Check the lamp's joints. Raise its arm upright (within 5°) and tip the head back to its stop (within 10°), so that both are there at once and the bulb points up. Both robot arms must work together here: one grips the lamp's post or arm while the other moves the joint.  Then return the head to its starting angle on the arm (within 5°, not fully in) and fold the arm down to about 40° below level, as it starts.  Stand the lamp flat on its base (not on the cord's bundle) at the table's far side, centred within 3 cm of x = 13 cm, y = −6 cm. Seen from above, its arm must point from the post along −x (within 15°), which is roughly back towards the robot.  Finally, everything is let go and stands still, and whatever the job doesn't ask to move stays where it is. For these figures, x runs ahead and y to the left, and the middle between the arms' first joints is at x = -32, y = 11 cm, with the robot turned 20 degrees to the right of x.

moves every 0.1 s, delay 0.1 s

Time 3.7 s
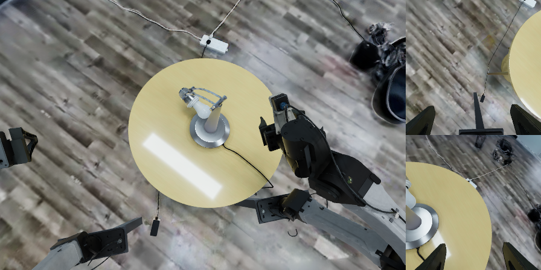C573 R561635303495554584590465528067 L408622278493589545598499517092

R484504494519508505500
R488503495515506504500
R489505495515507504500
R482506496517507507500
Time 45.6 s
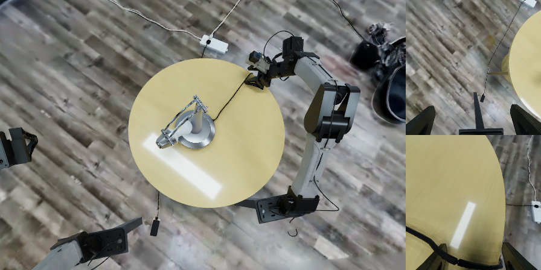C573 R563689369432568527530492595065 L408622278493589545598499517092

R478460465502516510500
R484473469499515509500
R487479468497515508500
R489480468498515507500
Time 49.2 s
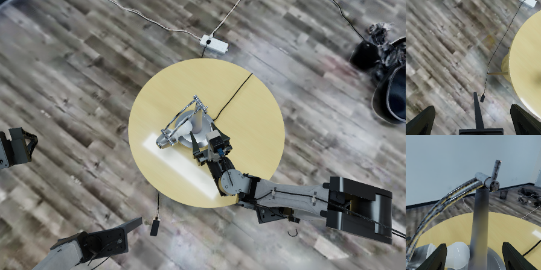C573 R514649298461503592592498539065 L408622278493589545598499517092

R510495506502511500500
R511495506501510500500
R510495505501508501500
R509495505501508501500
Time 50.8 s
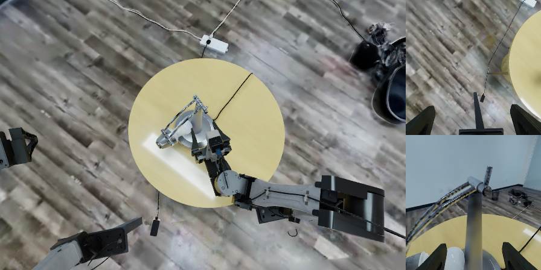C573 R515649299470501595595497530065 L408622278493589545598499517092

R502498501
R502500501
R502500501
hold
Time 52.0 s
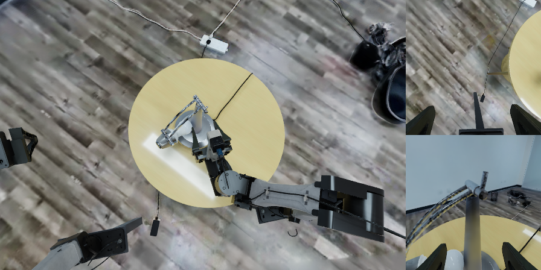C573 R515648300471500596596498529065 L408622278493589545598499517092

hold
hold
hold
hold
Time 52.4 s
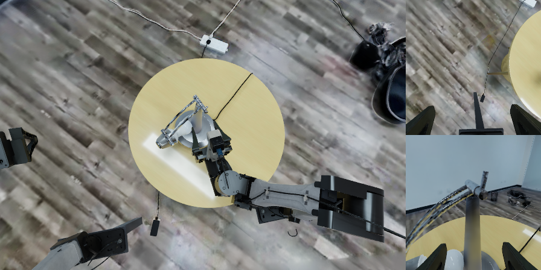C573 R515648300471500596596498529065 L408622278493589545598499517092

hold
hold
hold
hold
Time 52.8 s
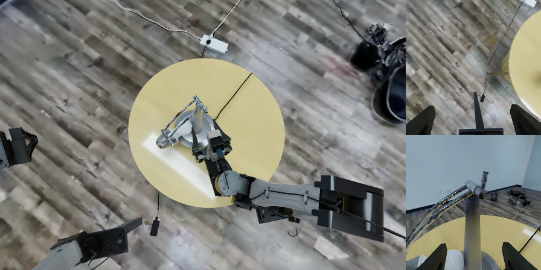C573 R515648300471500596596498529065 L408622278493589545598499517092

hold
hold
hold
hold
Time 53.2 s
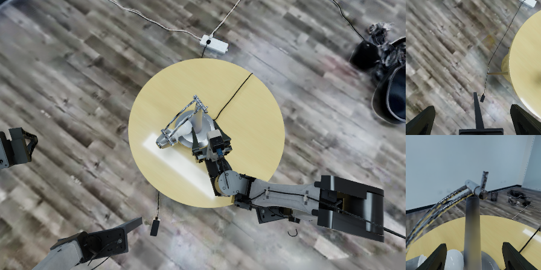C573 R515648300471500596596498529065 L408622278493589545598499517092

hold
hold
hold
hold
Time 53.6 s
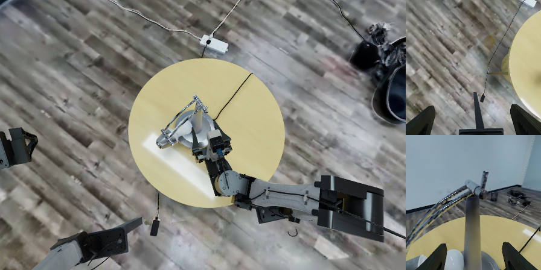C573 R515648300471500596596498529065 L408622278493589545598499517092

hold
hold
hold
hold
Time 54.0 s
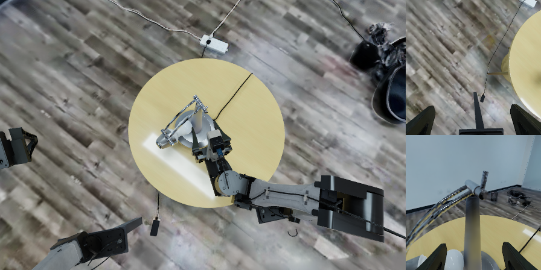C573 R515648300471500596596498529065 L408622278493589545598499517092

hold
hold
hold
hold
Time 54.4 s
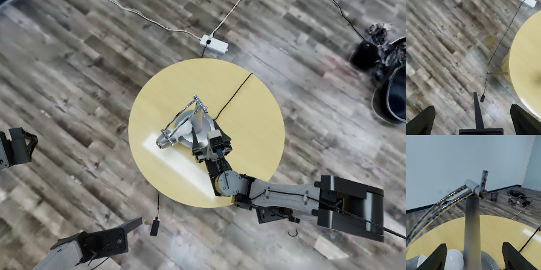C573 R515648300471500596596498529065 L408622278493589545598499517092

hold
hold
hold
hold
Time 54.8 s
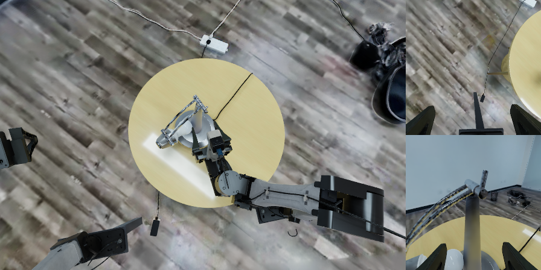C573 R515648300471500596596498529066 L408622278493589545598499517092

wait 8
R498500504
R497500509
R493499518 L503501501505506502479
R490495527 L506502501510512505479
R485491530500498503500 L515505499513518506490
R482490529500497503500 L522506497514521507500
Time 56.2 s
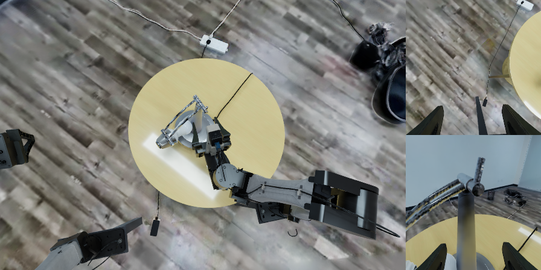C573 R515650307474501597597496526066 L409623280493584553600502510072

R483491522500496503500 L530510498514522507500
R485492516501496504500 L536514499514522507500
R488492509501496504487 L542517500513523506500
R490491506501497504487 L542518499513522506500
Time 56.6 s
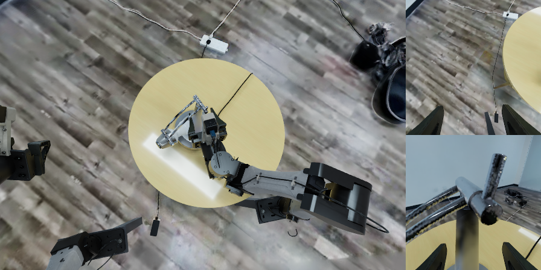C573 R513650311473502596596495527063 L417626280498574567599510492072

R492489505501498504460 L542519499513522507500
R493489505501498504460 L542519498513521507500
R494489505501499504465 L541519498513520507500
R498490505501501504474 L539520499512519508500
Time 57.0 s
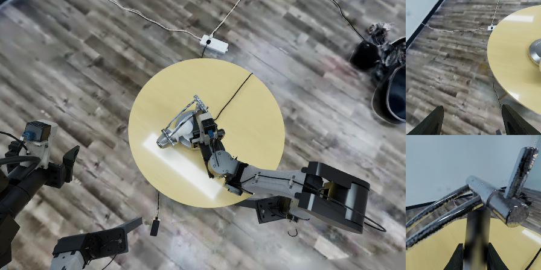C573 R511651311470502595595495530027 L433632281512560579593522469072

R498490505501501504474 L536521499512518508500
R498490506501501504474 L535522499512517509500
R497490505500493504490 L535522498513517509500
R497490504500485504490 L535522499513517510500
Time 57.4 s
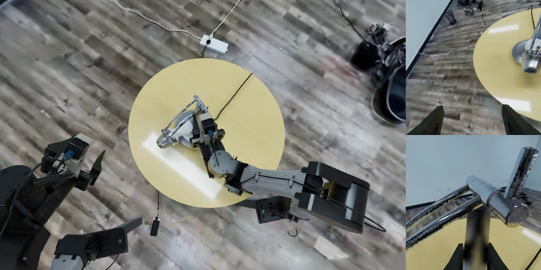C573 R511651311470502595595495530027 L447637281527547584582534454072

R497490502500478504490 L534522499513517510500
R496490497500473504490 L534523499513517511500
R494490492500471504490 L534523498513517511500
R492490488500469504490 L534523498514517511500
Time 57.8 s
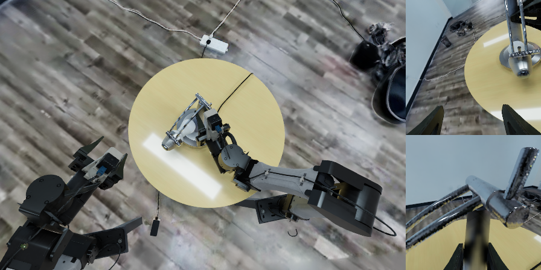C573 R513651313453503588588495547027 L459643282541535584569549446072

R489490485500467504490 L535524499514517511500
R488491481499466504490 L535525498513517511500
R487491478499464504490 L536529498512518512500
R486491475499463504490 L537528497512519512500
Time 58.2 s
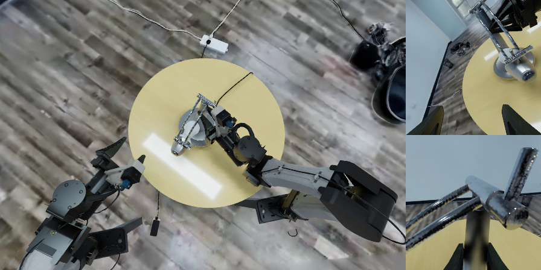C573 R515651313436503577577496564027 L470646283552524582556563446072

R485491473498462503490 L539529495512520512500
R486491470498461503490 L540527493513521512500
R486491467498460503490 L538528493513522512500
R486491465498459503490 L536528493513522512500
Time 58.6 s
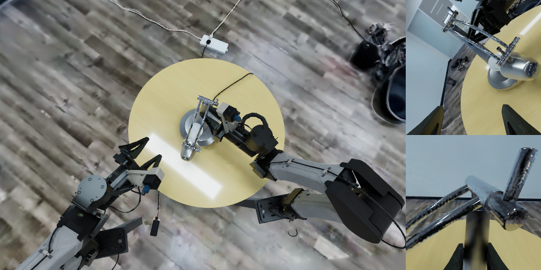C573 R516651313418504557557496582027 L483654284567516573537577449072

R485491466497459503490 L533527492514522512500
R485491467497458503490 L531526491514523511500
R484490468497457503490 L529525491515523511500
R485490466497457502490 L526521493515523510500
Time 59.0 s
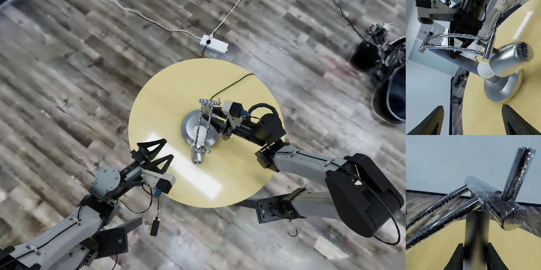C573 R516651312408504538538497592027 L491661284577514562521586454072

R485490465497463502490 L519510495512518507500
R487490465497470502490 L518503497512517505500
R489490467496476502490 L514500500513515504500
R491490473496480502490 L513502502512513504500
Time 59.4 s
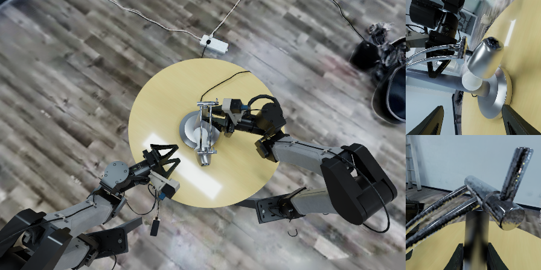C573 R515651309402503518518497598027 L499667282587515546505592461072

R492490477496483502490 L509501501510510503500
R492490479497485502490 L508500501510511502500
R492490479497485502490 L507500502511512503500
R492490479497485502490 L508501503511513503500
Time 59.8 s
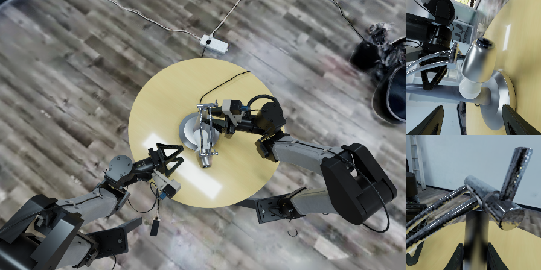C573 R515650309401503517517498599027 L501669282591515538498595469072

R492490479496485502490 L507500501510511503500
R492490479497485502490 L505502500511514504500
R492490479497485502490 L504503500514517506500
R492490479496485502490 L503501500512514504500
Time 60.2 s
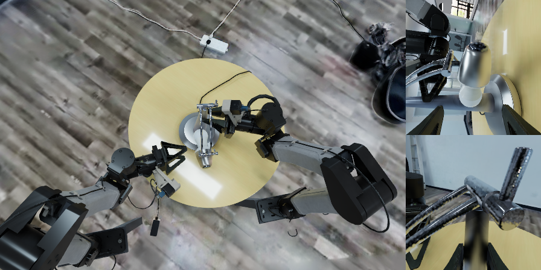C573 R515650309401503517517498599027 L503669283594516530491597477072

R492490479497485502490 L502498498509510501500
R492490479497485502490 L501499498505506500500
R492490479497485502490 L500500501502503500500
R492490479497485502490 L500499502
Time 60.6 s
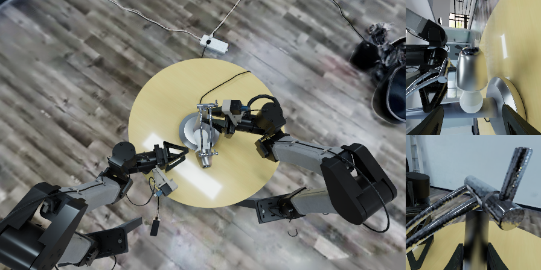C573 R515650309401503517517498599027 L504669282596516522487598486072

R492490479496485502490 L499499503
R493490480497486502490 L499499503
R493490482497488502490 L499499503
R494490483497489502490 L499499503
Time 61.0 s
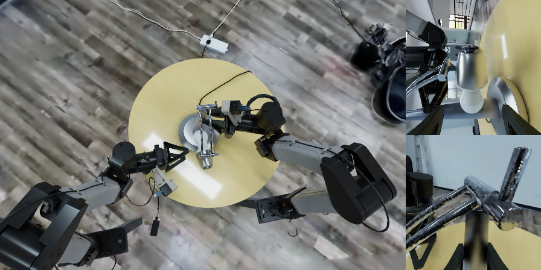C573 R514650308401504514514498599027 L504669282596516522487598487072

R494490483497489502490 L499499504
R494490483497489502490 L500499503
R494490484497489502490
R494490483497489502490
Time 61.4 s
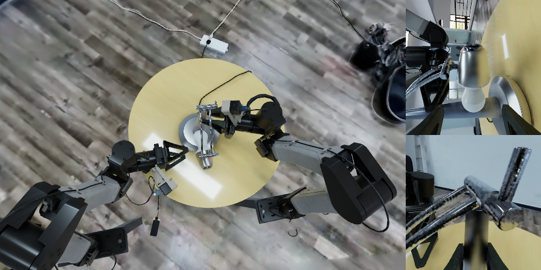C573 R514650308401504514514498599027 L504669282597515521488598488072

R494490483497489502490
R494490484497489502490
R494490484497489502490
R494490484497489502490
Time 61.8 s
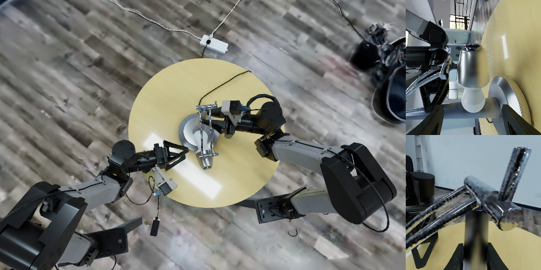C573 R514650308401504514513498599027 L504669283597515521487598487072

R494490484497489502490
R494490484497489502490
R494491485497490503490
R495491487498492503490
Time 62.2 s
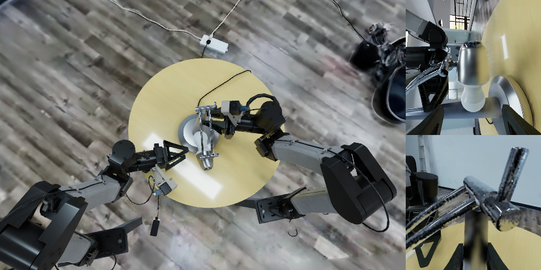C573 R514650306400504509509500600027 L504669283597515521487598487072

R497491492499495502490
R499491497
R501491503
R501491504
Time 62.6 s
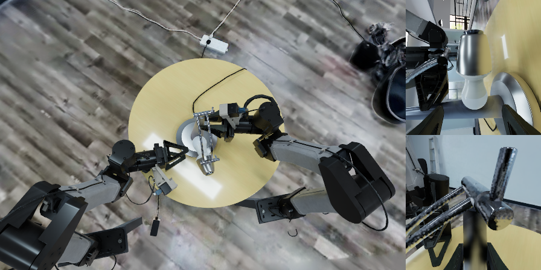C573 R512650303400503503503502600027 L504669283597515521487598487072

R501491504
R501491504
R501491504
R501491504
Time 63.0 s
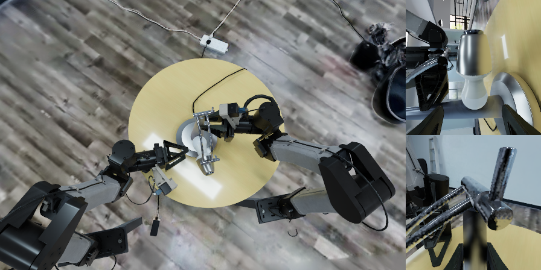C573 R512650303400503503503502600027 L504669283597515521487598487072

R501491504
R501491504
R501492503
R501492503
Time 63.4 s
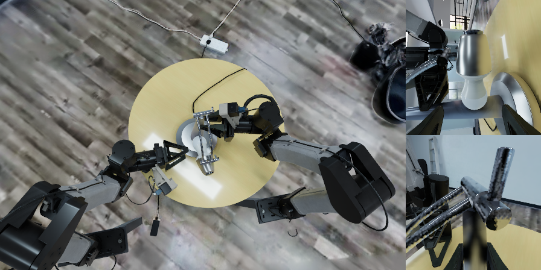C573 R512650303400503502503503600027 L504669283597515521487598487072

R501492503
R503493507504503501490 L503501503500503500500
R505495511506505500490 L506501505500505500500
R505495511506505500490 L514502509501508500500
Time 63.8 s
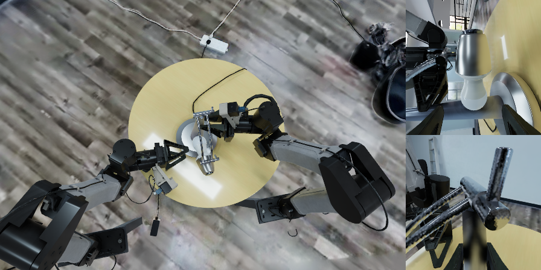C573 R512650303400503502503504600027 L504670284597516519487598487072

R504495509506504501490 L521502511501509500500
R504495508506504501490 L527503510501507499500
R504495507506504501490 L532503505501506499500
R504495507506504501490 L534504499500504500500
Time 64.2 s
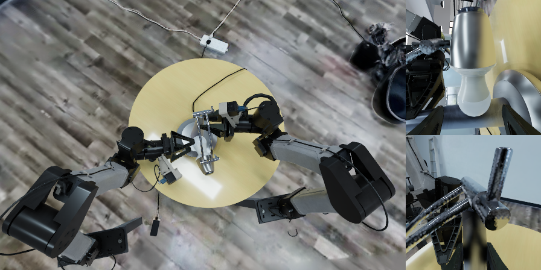C573 R512650303400504502502504600027 L511671290598516514486598488072

R504495507506504501490 L534502498
R504495507506504501490 L526502499
R504495507506504501490 L519503501
R503496507506504501490 L512503500498498500484
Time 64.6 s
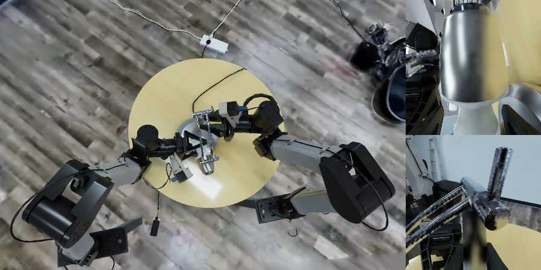C573 R512650303400504502502504600027 L519672290598515510486598490072

R503496507506504500490 L508502499499498500484
R503496506505504500490 L506501498499499500492
R503495506506504501490 L506500498
R503495506505504501490 L506499497
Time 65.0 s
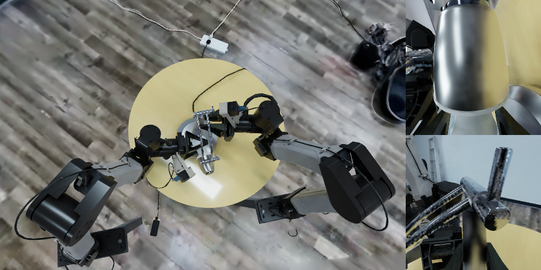C573 R512650303400504502503503600027 L519672290598516511486598489056

R502496506505504501490 L506499497
R502496506505504501490 L506500497499500499460
R502496506505504501490 L506499497499500499460
R502496506505504501490 L506499497499500499460
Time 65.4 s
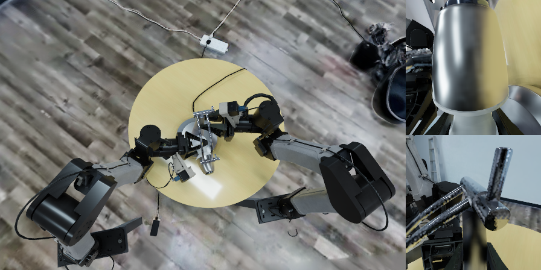C573 R512650303400504502503503600027 L519673290598516511485598489047

R502496506505504501490 L506499497499500499460
R502496506505503500490 L506499497499500499460
R502496505505503500490 L506499497
R502496505505503501490 L506499497
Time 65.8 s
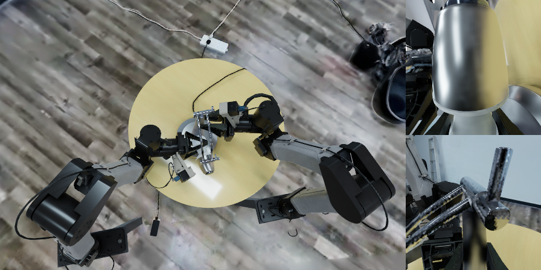C573 R512650303400504502503503600027 L519673290598516511485598489047

R502496505504503501490 L505498491491500498490
R502496505504503500490 L505498484483500497490
R501496504504503500490 L505498479476500496490
R500496504505503500490 L504499476471500495490
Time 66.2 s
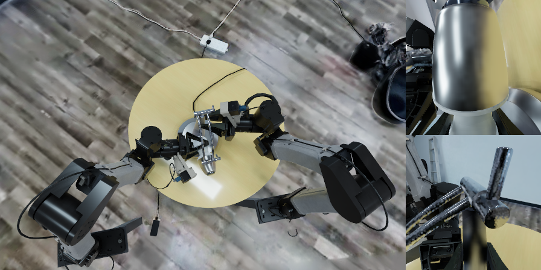C573 R513650303400503502502503600027 L521672288598514511488597481047

R500496504505503500490 L504498475468500495490
R500496504505503500490 L503498475466500495490
R500496504505503500490 L503497475465499496490
R500496503505503500490 L502497476464499496490
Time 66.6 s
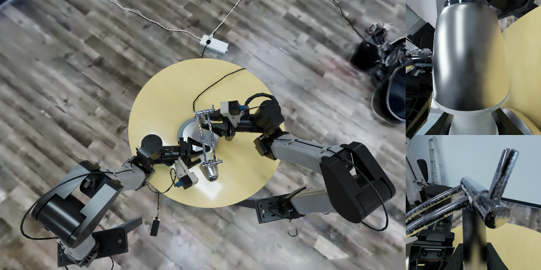C573 R513650304400503503503504600027 L522671283599510508493592462047

R500496503505503500490 L502496476463499496490
R500496503505502501490 L501496476462499497490
R499497502505502501490 L501495476461499497490
R499497501505502500490 L500493476460499497490
